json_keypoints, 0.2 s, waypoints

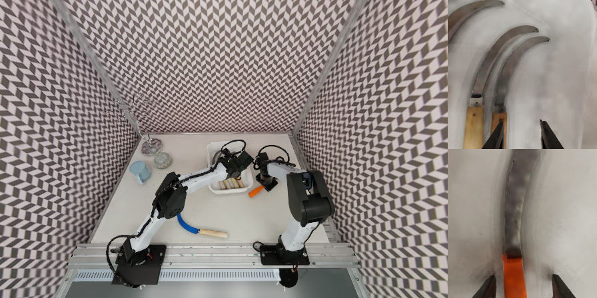R 323 -290 15, 10 -20 -97, -81 -58 4, 47. L 411 -120 87, 65 -11 -76, 35 -84 42, 33. Camera -42 -58 798, 63 1 -78, 0 -100 -1
{"right": {"points": [311.1, -266.0, 131.8, 350.3, -270.6, 13.7, 296.1, -309.6, 16.1]}, "left": {"points": [333.7, -107.4, 177.4, 420.6, -142.3, 97.9, 402.0, -98.2, 75.7]}}

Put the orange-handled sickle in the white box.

{"right": {"points": [312.1, -261.7, 120.4, 335.4, -274.7, 2.8, 315.0, -289.5, 3.1]}, "left": {"points": [336.0, -101.2, 229.8, 421.0, -133.3, 147.0, 401.4, -87.2, 126.6]}}
